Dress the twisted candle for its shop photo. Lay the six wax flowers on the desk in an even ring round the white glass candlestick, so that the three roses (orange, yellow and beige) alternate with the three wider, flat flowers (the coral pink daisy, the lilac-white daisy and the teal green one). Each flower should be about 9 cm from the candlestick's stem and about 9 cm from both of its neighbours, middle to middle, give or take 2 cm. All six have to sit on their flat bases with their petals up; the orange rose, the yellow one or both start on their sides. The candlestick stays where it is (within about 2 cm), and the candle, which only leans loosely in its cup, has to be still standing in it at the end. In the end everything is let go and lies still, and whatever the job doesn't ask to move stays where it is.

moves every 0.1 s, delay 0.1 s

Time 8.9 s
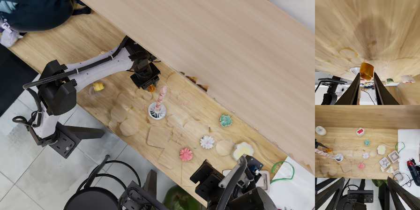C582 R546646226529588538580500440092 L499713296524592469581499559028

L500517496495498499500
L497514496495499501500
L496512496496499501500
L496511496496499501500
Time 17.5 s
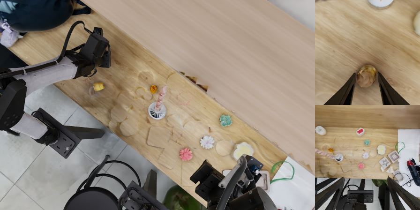C582 R546646226529588538580500440092 L447720335506586550599500488043

L500500500500500500461
L500500500500500500461
L500500500500500500461
L502489503501500499506
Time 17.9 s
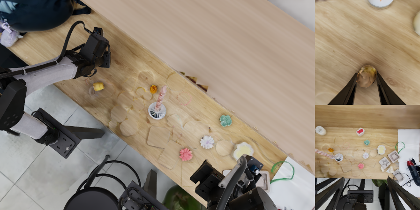C582 R546646226529588538580500440092 L447720335506586550599500488040

L504477505503500498500
L510467495503507498500
L517458486504513497500
L528458468504525496500
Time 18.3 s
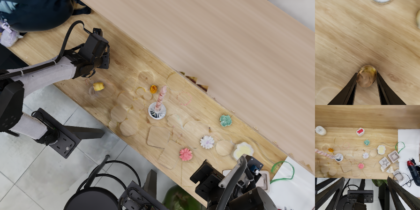C582 R546646226529588538580500440092 L446718332505588548599502486040

L534466450503535497500
L534480437502541499500
L534487434503544499500
L536489435504545497500
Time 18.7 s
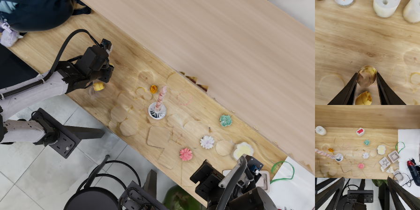C582 R546646226529588538580500440092 L455710316522587544589501454040

L538488436505546495500
L541488436504546493500
L541489434503546493500
L542490433502545494500
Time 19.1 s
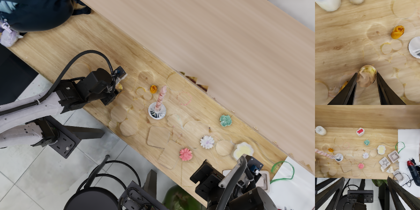C582 R546646226529588538580500440092 L465710295541586531558501419040

L543490433502544495500
L544492435501541496500
L545496438501538498500
L543500449500532499500
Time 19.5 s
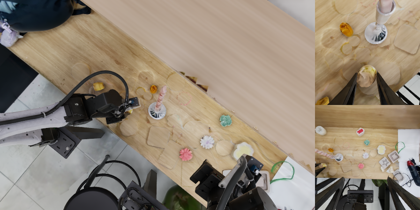C582 R546646226529588538580500440092 L476712273549587509517500401040

L540502458500526499500
L528508474500517499500
L518512484500510498500
L517506494500505495500
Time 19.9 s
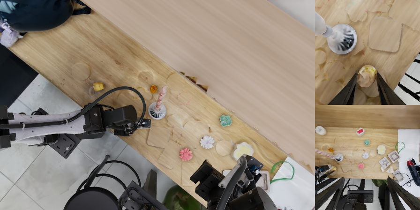C582 R546646226529588538580500440092 L484718260545589496492500400040

L517502497500504493500
L511501497500503496500
L504501496499503498500
L502500495
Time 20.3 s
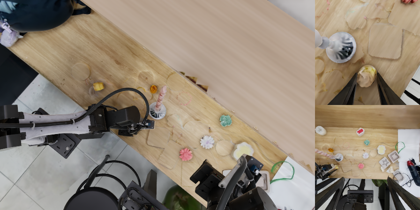C582 R546646226529588538580500440092 L488720260549587496490501401040

L502500495
L502500496
L502500496
L502500496
L501500496
L500500497
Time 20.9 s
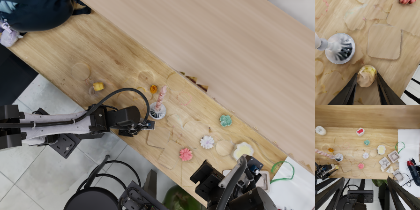C582 R546646226529588538580500440092 L488720260550587495489501401040

L500500498
hold
hold
hold
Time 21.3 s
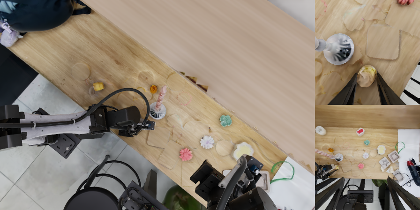C582 R546646226529588538580500440092 L488720259550586494488500401040

L500500500500500500524
L500500500500500500524
L501498501500499500513
L502496502
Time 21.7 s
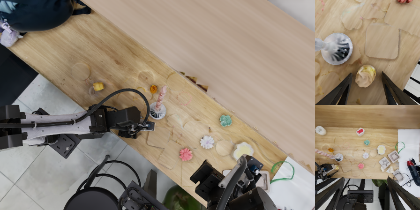C582 R546646226529588538580500440092 L488720259549587493487500401063

L499487503501499498500
L497479504501499497500
L495463507502499495500
L495448510503498492500
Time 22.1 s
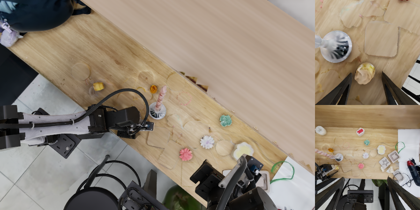C582 R546646226529588538580500440092 L486719258548587493487499401063

L489447526504495497500
L484451543504491501500
L475462557505488507500
L466471560505487511500
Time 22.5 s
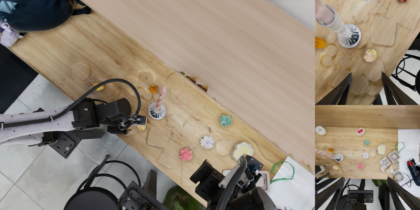C582 R546646226529588538580500440092 L477709265541591496493499400063

L459478562505487514500
L457481565506488515500
L457484566506488516500
L454489565505489519500
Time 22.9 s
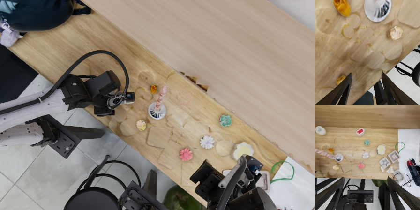C582 R546646226529588538580500440092 L461705282522598499509496400063

L456492556504491518500
L460494550503492517500
L472501533502496516500
L482508522502498515500
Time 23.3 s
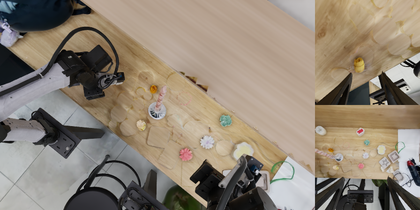C582 R546646226529588538580500440092 L447706296501600497521496402063

L490504514503500510500
L495496513504499506500
L498491513505499502500
L500491513505499501500
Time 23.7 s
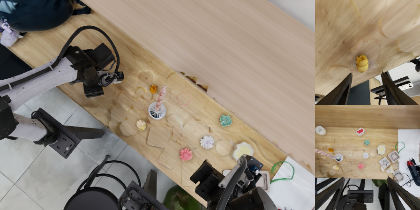C582 R546646226529588538580500440092 L443710297491599494521496402063

L500491512505499501500
L500491512505499501500
L499493509504499501500
L499496506
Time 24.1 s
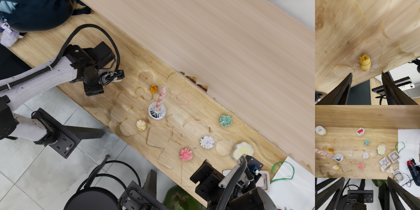C582 R546646226529588538580500440092 L444708299491600497521499402063

L498498503
L499498502
hold
hold
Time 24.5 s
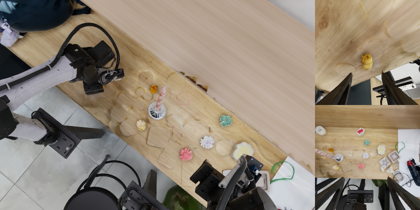C582 R546646226529588538580500440092 L443708300490599498521501402063

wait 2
L502508501499497504500
L502516501498495508500
L501526501496495513500
L499530498495496516500
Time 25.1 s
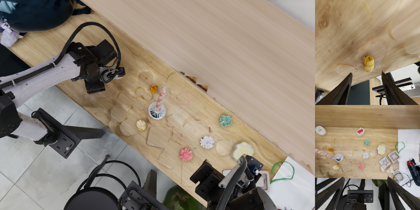C582 R546646226529588538580500440092 L443710301486599496525500403063

L500525498497498514500
L500519497498499512500
L500511498499499508500
L500508498500500506500
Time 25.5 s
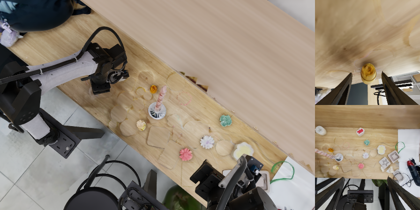C582 R546646226529588538580500440092 L443718301472596491527499404063

L500505497500500504500
L500504497500501503500
L501504497
L501504497
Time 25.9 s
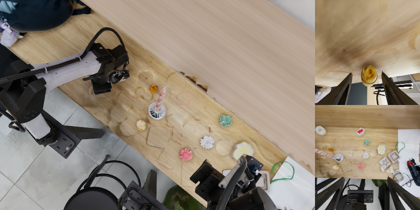C582 R546646226529588538580500440092 L443719301469595491528500404063

L501503496
L501503496
L501503497
L500502498
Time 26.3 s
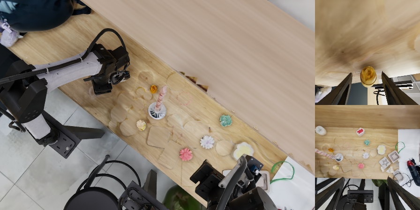C582 R546646226529588538580500440092 L443719301468594491527500404063

hold
hold
hold
hold
L499500500500500500460
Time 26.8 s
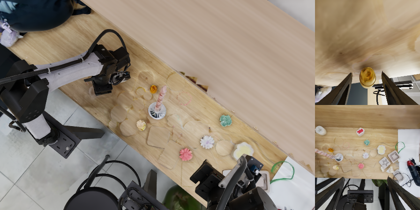C582 R546646226529588538580500440092 L443719300468594491527500404063

L499501500500500500460
L499501500500500500460
L499501499500500500469
L499501499500500500469
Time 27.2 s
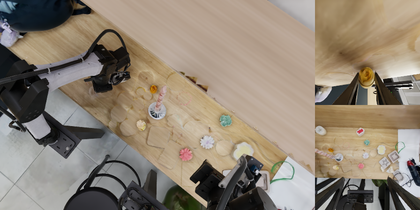C582 R546646226529588538580500440092 L443719300468594491527500404032

L499501499500500500469
L502492501501500499506
L504483503502500498500
L509470496503497494500
L517460491505495488500
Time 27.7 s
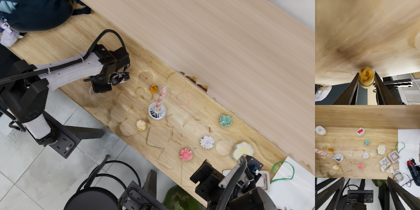C582 R546646226529588538580500440092 L442718299466594490527499404032

L527457472507489480500
L534461455508483475500
L539474442510479472500
L542487438510475471500
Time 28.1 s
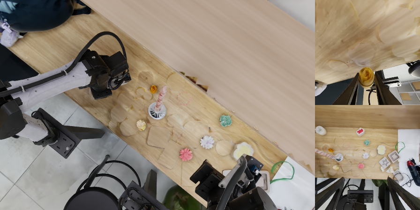C582 R546646226529588538580500440092 L450706291483599499534504406032

L545494442512473471500
L545496448513471472500
L547496457515471473500
L547495466518469474500
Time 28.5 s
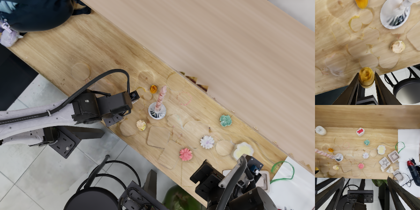C582 R546646226529588538580500440092 L468705271517598514550504414032

L551493474521468474500
L555495479524467474500
L561494489526468474500
L570484496527469470500
